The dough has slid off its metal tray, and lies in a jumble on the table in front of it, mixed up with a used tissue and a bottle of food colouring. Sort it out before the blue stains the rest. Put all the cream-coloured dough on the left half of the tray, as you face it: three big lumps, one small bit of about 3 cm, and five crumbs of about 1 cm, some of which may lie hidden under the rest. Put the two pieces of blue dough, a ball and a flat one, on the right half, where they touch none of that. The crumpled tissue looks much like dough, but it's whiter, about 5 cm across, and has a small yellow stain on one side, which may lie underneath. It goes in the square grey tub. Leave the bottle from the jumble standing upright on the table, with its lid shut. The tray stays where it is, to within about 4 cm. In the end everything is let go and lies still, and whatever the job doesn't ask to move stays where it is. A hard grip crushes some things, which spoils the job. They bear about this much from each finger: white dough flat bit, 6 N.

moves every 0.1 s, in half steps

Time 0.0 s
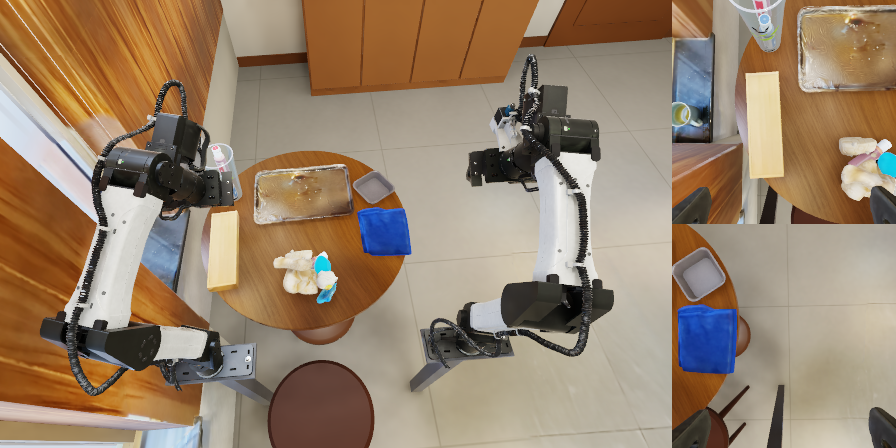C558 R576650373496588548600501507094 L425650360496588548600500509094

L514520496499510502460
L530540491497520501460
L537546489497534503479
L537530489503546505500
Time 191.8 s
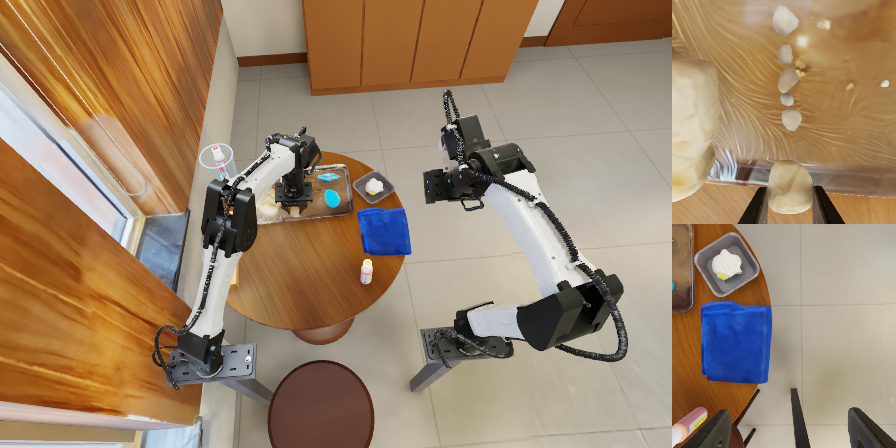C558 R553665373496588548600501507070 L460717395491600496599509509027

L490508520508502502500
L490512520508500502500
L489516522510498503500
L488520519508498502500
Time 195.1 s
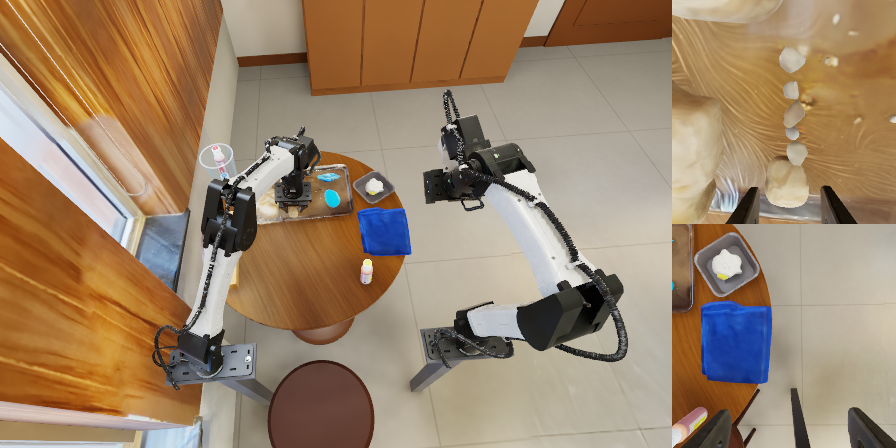C558 R553665373496588548600501507070 L459720398490600500599510510036

L498502493
L498502493
L497454489502500501500
L497408484506500500500
L477372468515500498500
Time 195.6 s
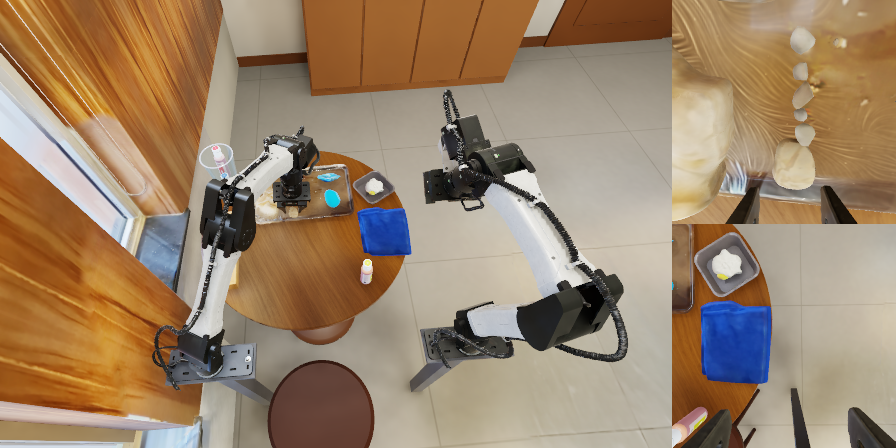C558 R553665373496588548600501507070 L458715396490599500599510509036

L457350455526500498500
L438356437532502499500
L432378435532502499500
L431400447534502500500
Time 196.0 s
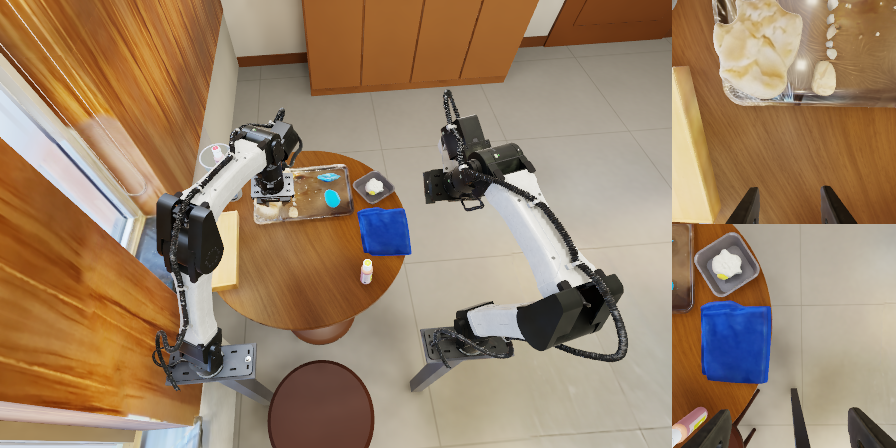C558 R553665373496588548600501507070 L450690383492599513599507510036

L430408457534502500500
L430406457535504501500
L432400456535504501500
L431398453535504501500
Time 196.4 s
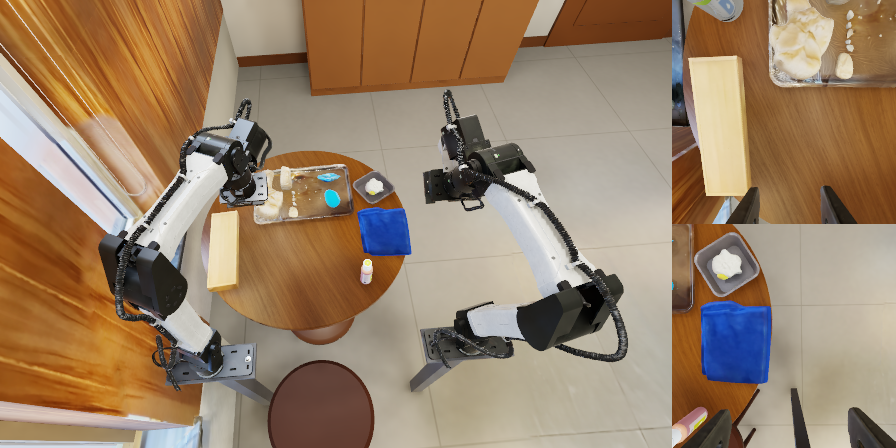C558 R553665373496588548600501507070 L439673373494595530599503511036

L430400451533504502500
L427406444529506503500
L427408439526506504500
L429408438526506504500
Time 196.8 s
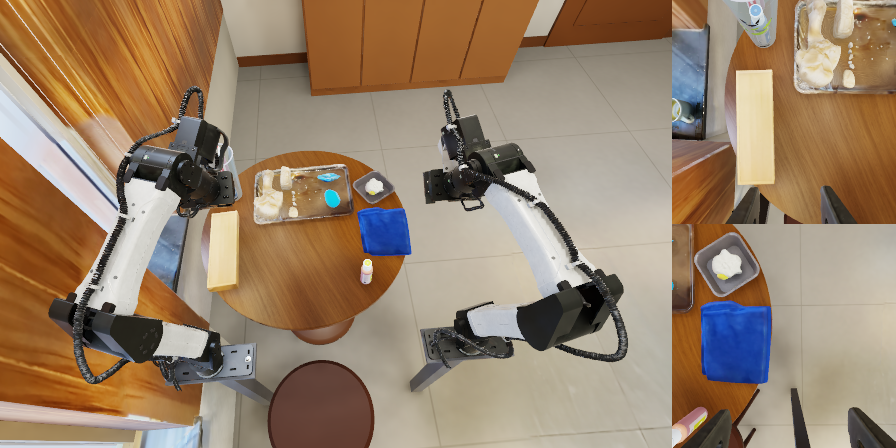C558 R553665373496588548600501507070 L426655363494589546599500512036

L433402439526508504500
L461428465520508502500
L487460488513510500500
L506492506503512499500
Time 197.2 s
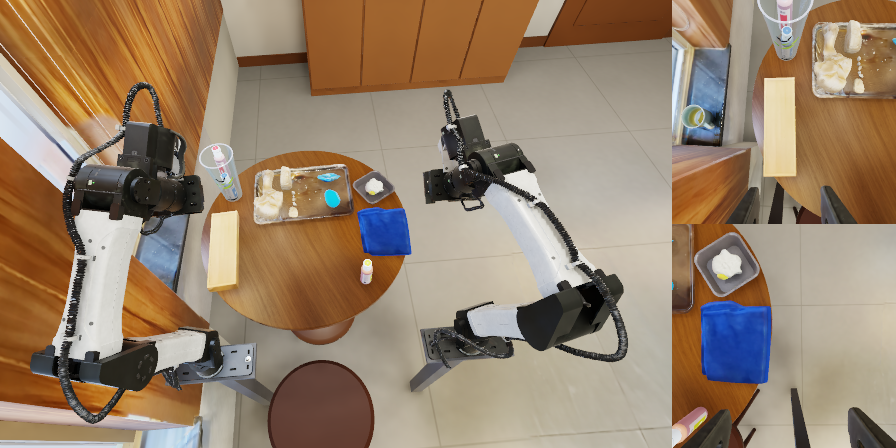C558 R553665373496588548600501507070 L418644354492584554599501512036

L511502518501510498500
L510500522503506497500
L509498524503504497500
L507498523
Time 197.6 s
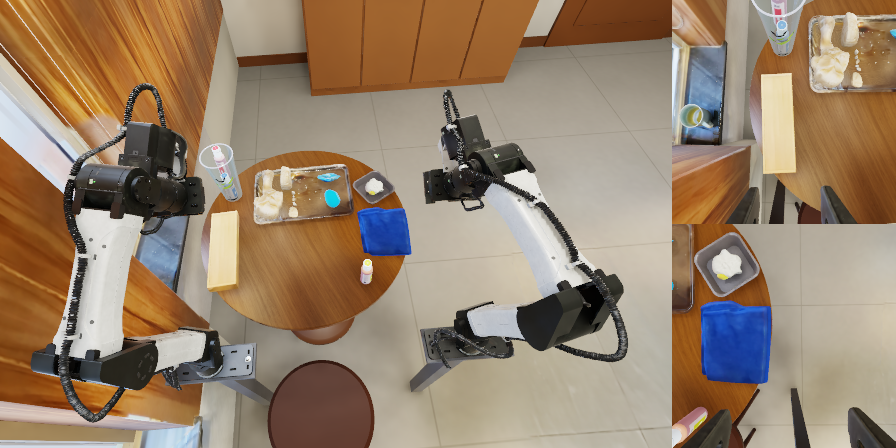C558 R553665373496588548600501507070 L419645354494585552600501510036

L506496521
L503492516507502498500
L503490511507500498500
L500492506
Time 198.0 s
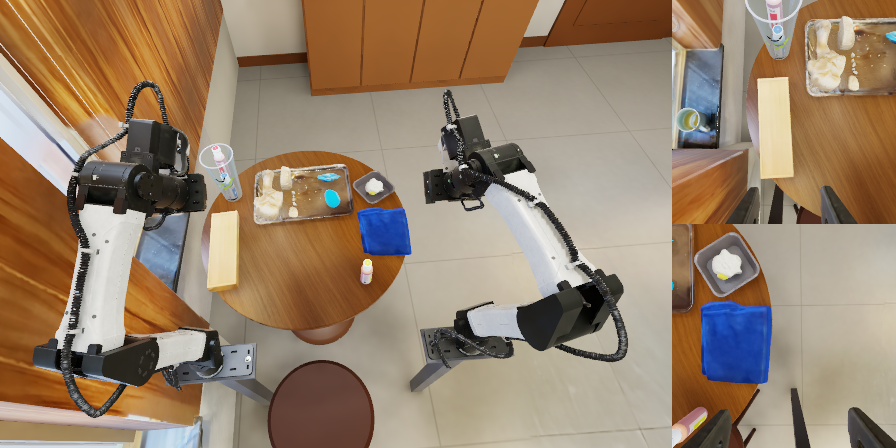C558 R553665373496588548600501507070 L420645357495584554600500509036

L499494504
hold
hold
hold
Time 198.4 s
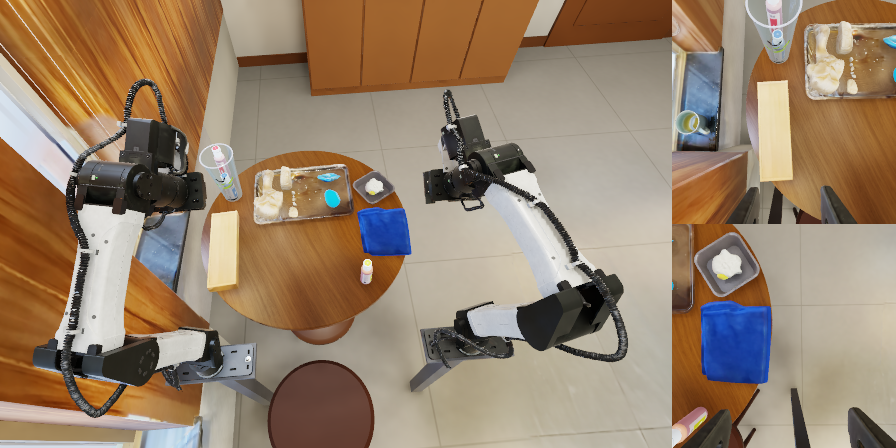C558 R553665373496588548600501507070 L420644357495584555600500509036

hold
hold
hold
hold
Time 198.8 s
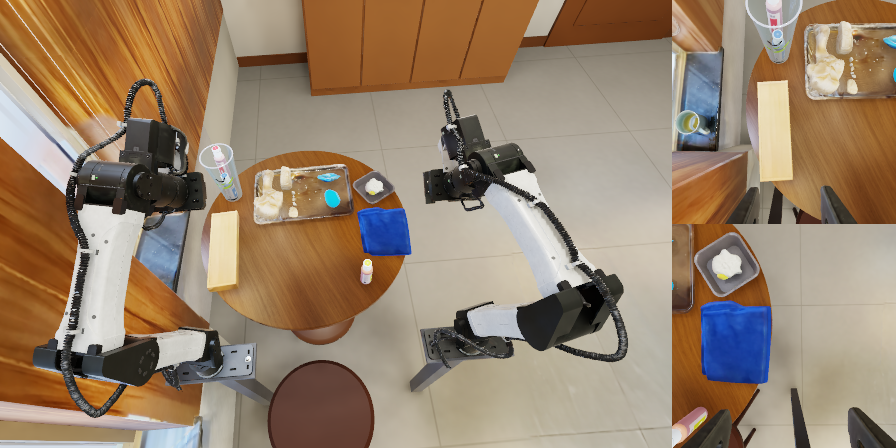C558 R553665373496588548600501507070 L419644357495584555600500509036

hold
hold
hold
hold
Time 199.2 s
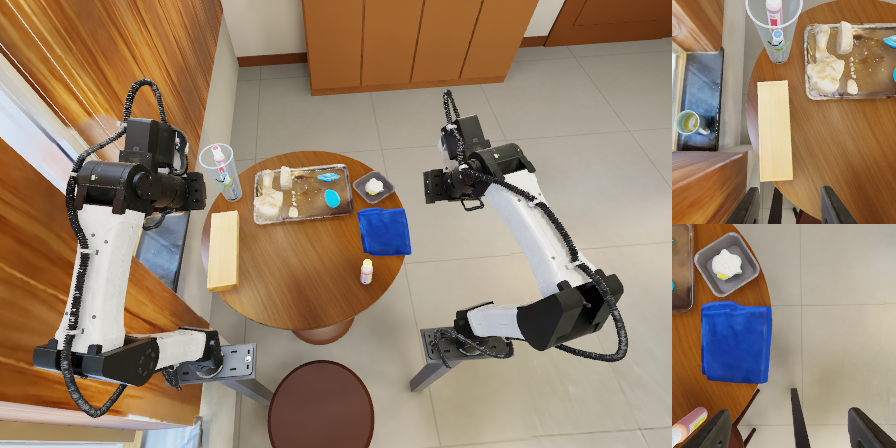C558 R553665373496588548600501507070 L419644357495584555600500509036

hold
hold
hold
hold
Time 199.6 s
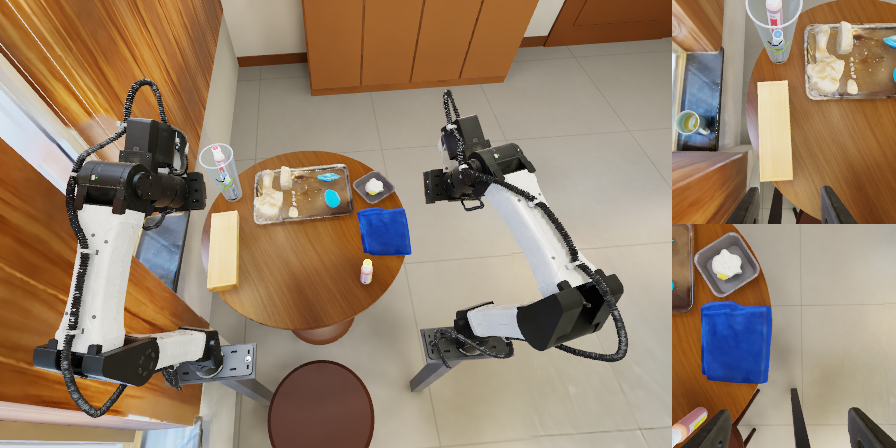C558 R553665373496588548600501507070 L419644357495584555600500509036

done
